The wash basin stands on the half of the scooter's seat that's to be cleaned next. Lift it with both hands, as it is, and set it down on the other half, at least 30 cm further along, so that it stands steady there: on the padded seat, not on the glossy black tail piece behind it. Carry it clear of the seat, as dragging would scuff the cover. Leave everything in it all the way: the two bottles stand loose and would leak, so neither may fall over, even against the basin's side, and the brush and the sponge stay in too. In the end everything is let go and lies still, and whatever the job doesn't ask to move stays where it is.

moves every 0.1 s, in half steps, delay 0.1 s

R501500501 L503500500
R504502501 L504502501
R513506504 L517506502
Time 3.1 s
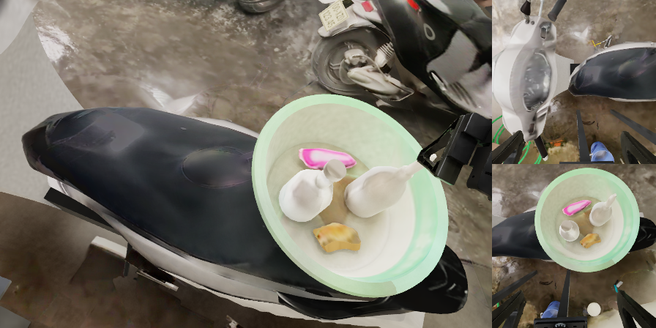C557 R591570294516588544595499467093 L460570339516587546595501467093

R523512507499498501500 L531512501497500500500
R542522513 L558524501494498497495
R556530521497496503500 L574532504494496497495
R574540531499494504493 L598544507493492496494
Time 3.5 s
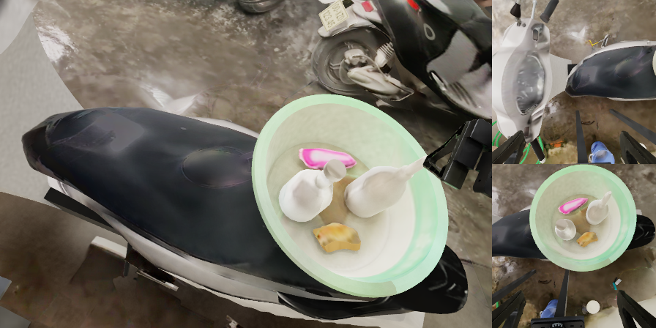C557 R596572293517589542594498466093 L467572338517587545593500464091

R587544538500492503493 L614552511493490496500
R599550543503490503492 L628558516493486496494
R603552544504490501500 L634562518493484496500
R606552547504488501494 L637566521494482495494
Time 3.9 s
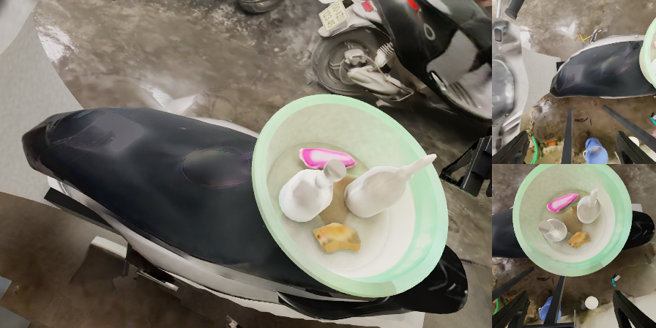C557 R608580296514592537593500464085 L485579338519589540592498461085

R607550548506488500500 L637568521494482495500
R609550549507488498494 L637570521494482495493
R607552548507490498495 L640570521495482493495
R604556545506490500494 L643564523498484493493
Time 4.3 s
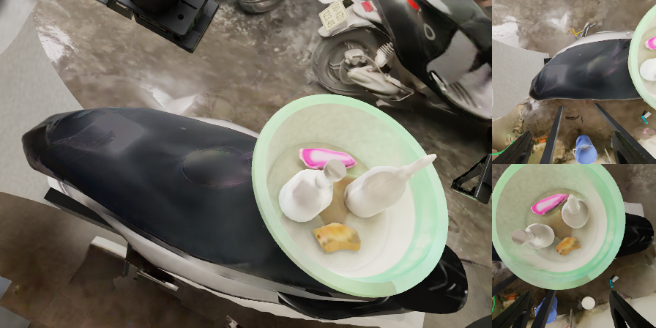C557 R628593301511593534594502466077 L511594339518593533593495463077

R604560545506490500500 L643562523501486490500
R600566541504492501494 L641566522500486492494
R597572539504492501500 L638572519498486490500
R593578537503492503495 L634582518498488493500
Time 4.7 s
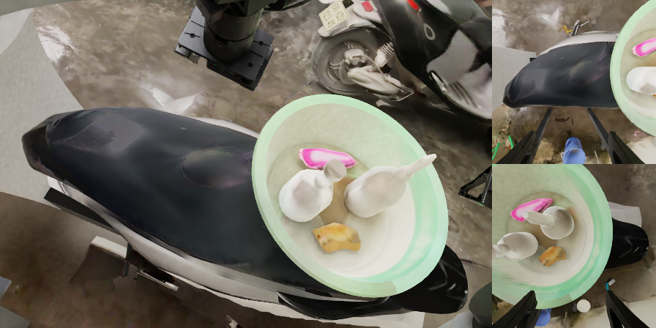C557 R645606306509594532595502468070 L535608341519593531594492465069

R590584535503494503500 L630590514497490495500
R581590532503494503500 L620596513497492495500
R571594529503494503500 L613602512498492496500
R555592525504494501500 L591602509498492496495
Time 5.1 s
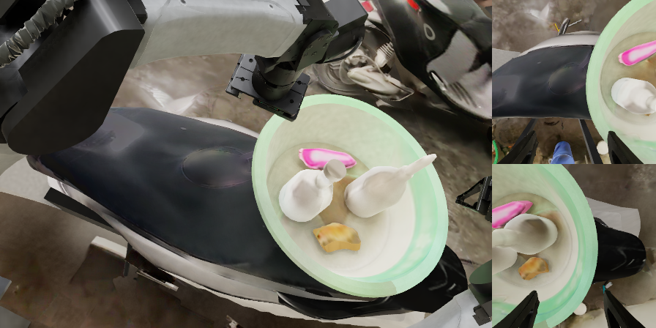C557 R659621310507595530595503469067 L556624343521594528594489468069

R547588523506496503500 L577600507500492497495
R531574520507496501500 L550588504499494499500
R526562518508496500500 L536576505
R516544515508496500500 L520556505
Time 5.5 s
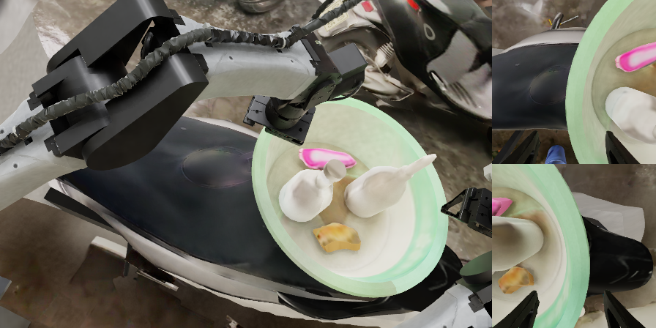C557 R665635312506595529595504470067 L567641343521594527594488469065

R508540512507496501500 L514540505
R500536508504498504500 L510526501
R496532507503498505500 L504524498
R495526506503498505500 L497526495
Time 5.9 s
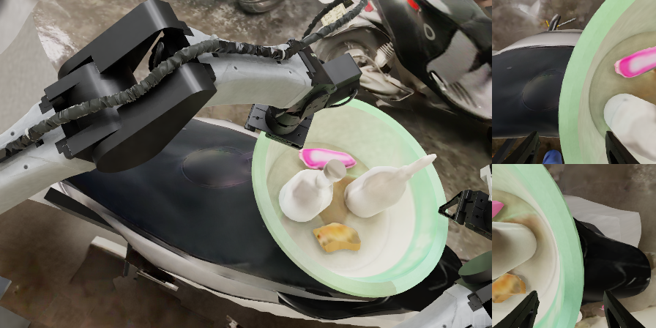C557 R668638313508595531595502470067 L570645344523593528594485470065

R493522505503498505500 L494526492499498504500
R492522503503498505500 L492526490497498506500
R492518503503498505500 L492526490499498507500
R495512503 L494518492497498506500
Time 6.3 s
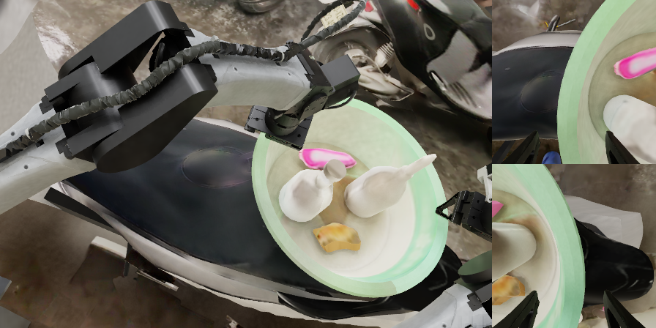C557 R667640313507595532596503471067 L570646344524593529594485470065

R499506501 L493518493499498507500
L493514496
L493508499
L496500502
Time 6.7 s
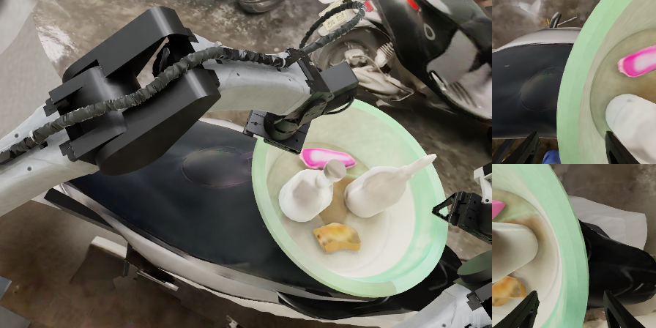C557 R667641313506594533596504471067 L570648343522594528595487471064

L499496501
L501494501
L503494503
L503494503
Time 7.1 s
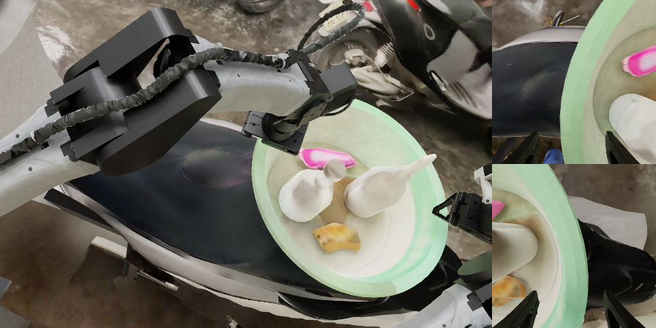C557 R667641313506594533596504471067 L569649343520594528595488471064

L503496503
hold
hold
hold
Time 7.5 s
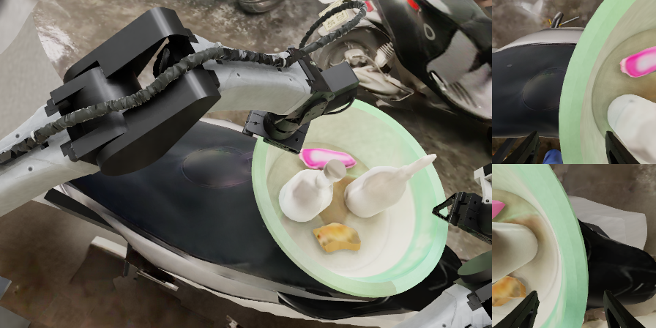C557 R667641313506594533596504471067 L569648344521594528595488471064

hold
R500512500 L500514500
R500524500 L501526501
R503534500 L501538501
R504534501 L503544500
R507532504 L500540500
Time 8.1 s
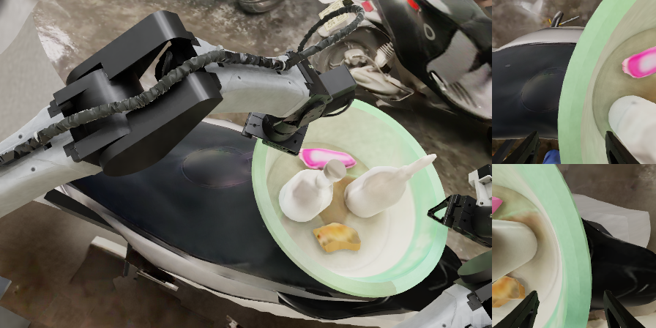C557 R666645313505595532596505471067 L570651344521594528595488471064

R507524504 L499534499
R507520504 L499528499
R506520503 L499528499
R504522501 L499530499
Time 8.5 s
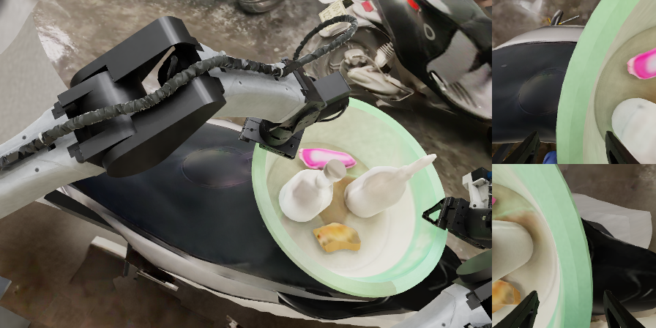C557 R667648313505594533596505471067 L570654344521594528595488471064

R504520501 L497530497
R504518501 L496528496
R504516501 L496526496
R504512501 L496520496
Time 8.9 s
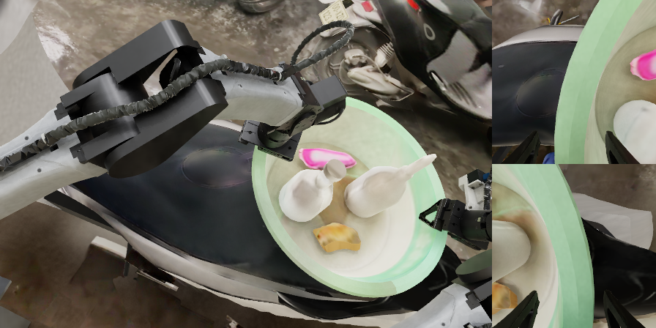C557 R667651313505594533596505471067 L570656344521593529595487471064

R504508501 L497518497
R503506500500500500491 L496516496499502499491
R503504500500500500491 L494516497497502500491
R503504500500500500482 L494514495499502501482
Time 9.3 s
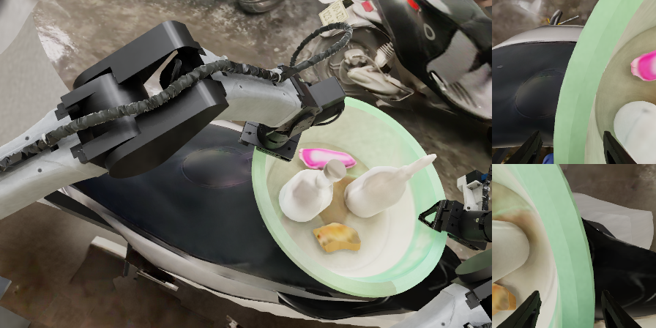C557 R667651313505594533596505471060 L570657344521593529595487471059

R501504501500500500482 L497508497499500499482
R503500503500500500482 L497508497499500499482
R503498503500500500482 L497506497499500499482
R503496503501500499482 L494502497499500501482
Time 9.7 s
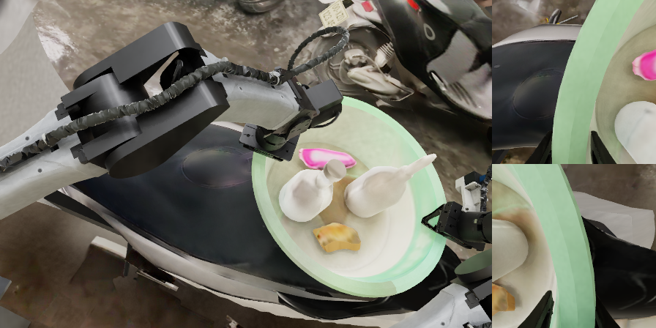C557 R667653313505594533596505471035 L571659344523593529595486471035

R499494501500500500482 L493502496499500504482
R500494500499500499491 L493502496499500504491
R500494500499500499491 L491502498499500504491
R500496500499500499491 L493502499500500503491
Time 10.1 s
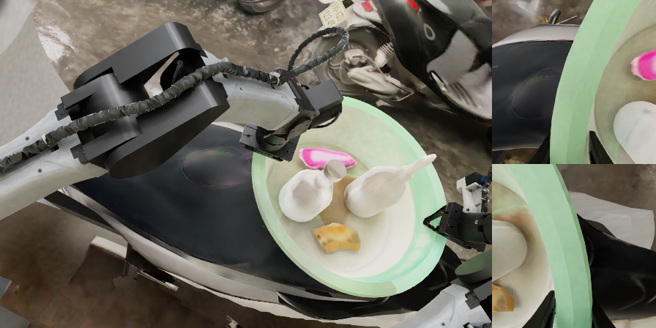C557 R667653313505594533595505471033 L571659344523593529595486471033

R501496499 L494500497
R501496499 L494502497
R501496499 L493502499
R501496499 L493502499
R501496499 L494502497
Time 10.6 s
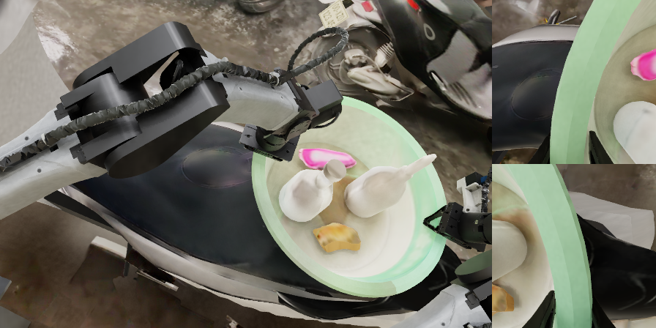C557 R667653313505594533595505471033 L571659344523593529595485471033

R501496499 L494502497
R501496499 L493502499
R501496499 L493502499
R501496499 L493502499
L494502497
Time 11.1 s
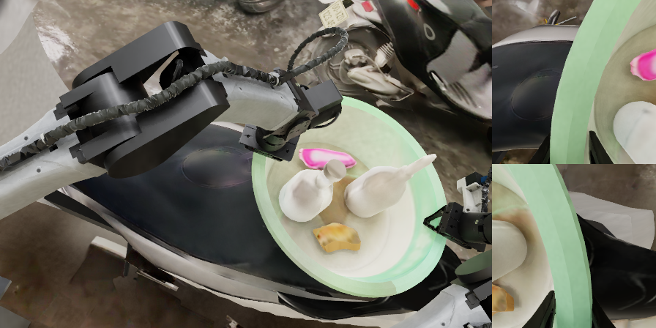C557 R667652313505594533595505471033 L571659344523593529594485471033

L496502499
L493502499
R503492503 L499494501
R504488504503500500490 L506488503503500500490
R509472508505500497490 L510472507504500498490
R515458513508498497490 L513458512507498498490
R518442516511498494490 L517442518510498498490
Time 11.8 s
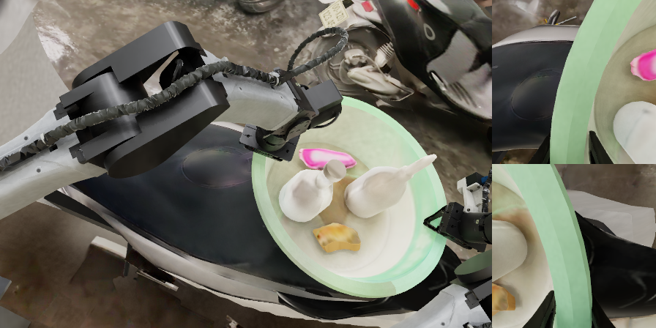C557 R667652312504595532595506469032 L571659344523593529595485471033

R522426523515496492490 L522424523512500495490
R523416529518496486490 L523418531518500492490
R526406537520496483490 L525414538521500489490
R521406543522496482490 L519414541523500489490
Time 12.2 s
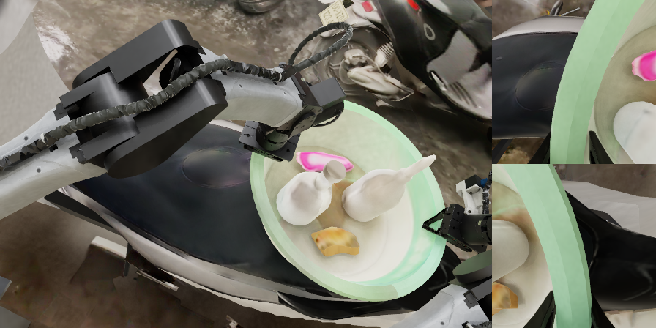C557 R665652310499596528594510469032 L569657342520595524595487472033

R514402545522496482490 L514408545523500489490
R512400546523496480490 L512406543523500489490
R511398548524496482490 L512404543525500487490
R513398549524496482490 L515404543525500487490
